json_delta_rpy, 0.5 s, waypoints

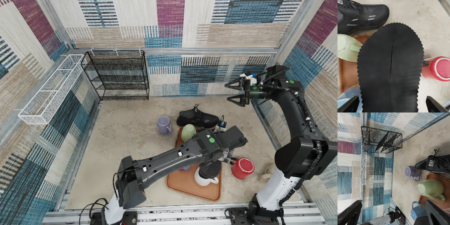R 451 -230 325, 40 85 -35, 3 -39 -92, 92. L 233 -141 202, 43 -29 -85, -46 -88 6, 92. Camera -46 55 799, 63 -1 -77, -3 -100 -1

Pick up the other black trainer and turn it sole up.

{"right": {"position": {"x": 31.9, "y": 8.7, "z": -110.0}, "rotation": {"roll": -45.5, "pitch": -23.7, "yaw": 40.4}, "grip": 1.00}, "left": {"position": {"x": 9.2, "y": 28.3, "z": 42.9}, "rotation": {"roll": 1.8, "pitch": 0.4, "yaw": -0.4}}}
